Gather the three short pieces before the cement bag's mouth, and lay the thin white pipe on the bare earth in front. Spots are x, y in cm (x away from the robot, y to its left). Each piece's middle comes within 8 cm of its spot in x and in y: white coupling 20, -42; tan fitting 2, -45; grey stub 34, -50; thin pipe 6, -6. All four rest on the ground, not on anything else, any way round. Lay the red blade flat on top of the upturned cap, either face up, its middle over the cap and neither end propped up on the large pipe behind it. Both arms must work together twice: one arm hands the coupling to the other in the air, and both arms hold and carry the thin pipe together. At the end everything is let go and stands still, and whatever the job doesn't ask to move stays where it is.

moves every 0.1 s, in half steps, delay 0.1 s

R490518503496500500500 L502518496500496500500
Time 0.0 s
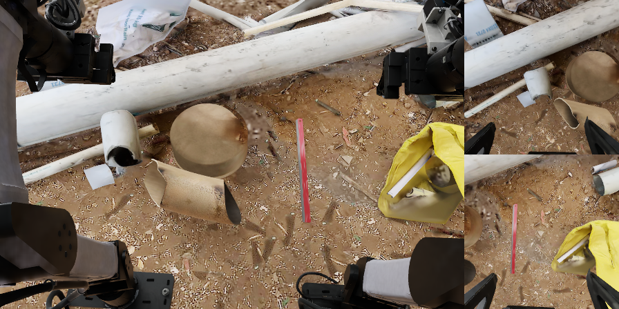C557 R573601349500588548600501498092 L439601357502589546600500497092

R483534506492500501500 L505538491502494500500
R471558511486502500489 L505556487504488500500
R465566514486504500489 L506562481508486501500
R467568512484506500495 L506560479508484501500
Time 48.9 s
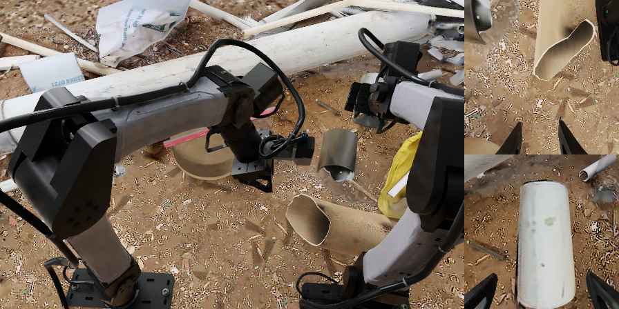C557 R587652388524576560594495467091 L520648332543588480484485402036

R439472495500474502500 L408484525506488513500
R447480498500478504500 L430484522509492509500
R443496494500476502500 L430490520509494509500
R434512489498472500500 L419494517505494511500
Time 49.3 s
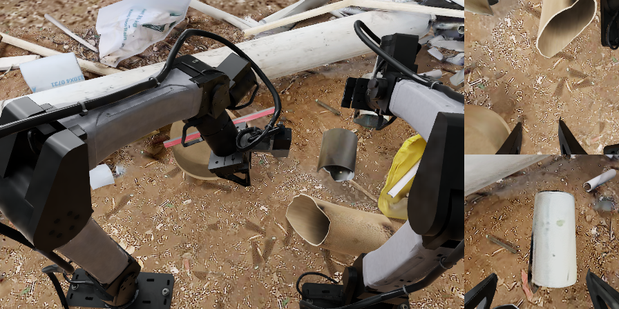C557 R581645387522574563597493475091 L508644334541590483492486401036

R423522481494466499500 L404494521506490513500
R438524485494472501500 L428496520507494511500
R438522487494470501495 L427498516507496511500
R430522488494468499495 L419504513503496512500
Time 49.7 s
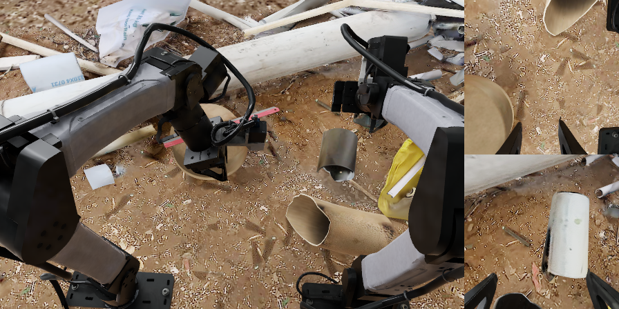C557 R574644385518574565598489485091 L498643336538591486498486401036

R420520485494462497500 L403504515504492514500
R434520487494468499500 L425504515505496511500
R436520487494470499500 L425506513505498511507
R432522484492468499500 L417508510503498512507
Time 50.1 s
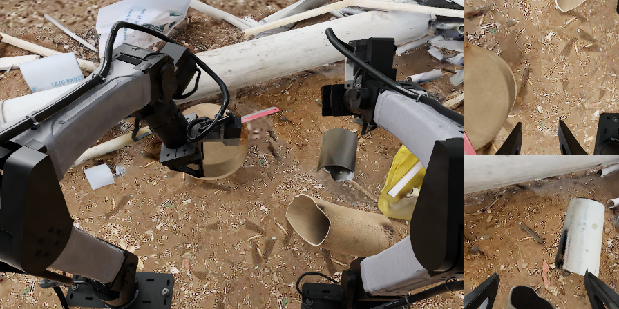C557 R566643384513572568599484498087 L486642337535593489505487401037

R421522481492464497500 L402510509504496514500
R436524483492470499500 L423508509503500512500
R436524483490470499500 L422508507503500512500
R433526481490468497500 L414510508502498514500
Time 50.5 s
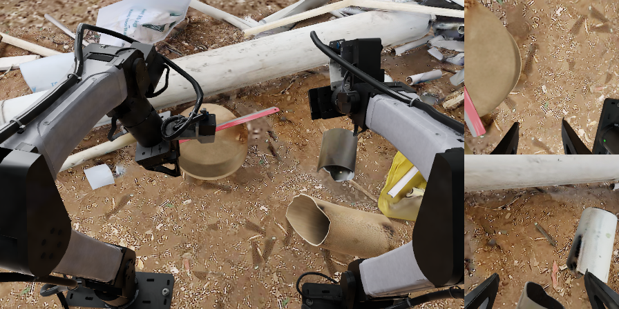C557 R557641382507572569597480511087 L473643339532594492511488401042

R423522481491464495500 L402510507502496514500
R438520485492470497500 L422508505501500512500
R438516485492470497494 L422506507501500512506
R434512487490468497494 L417506510500500514506
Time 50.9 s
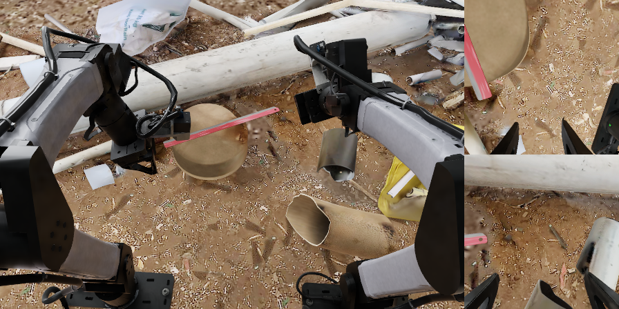C557 R550640380502572569594475523086 L462643340529596494516489402044

R422500491492464497500 L403506515500498514500
R434492500496470498500 L419506515499500512500
R432488504500470500500 L417502518501500512500
R429496498498468498500 L411498516502498514500
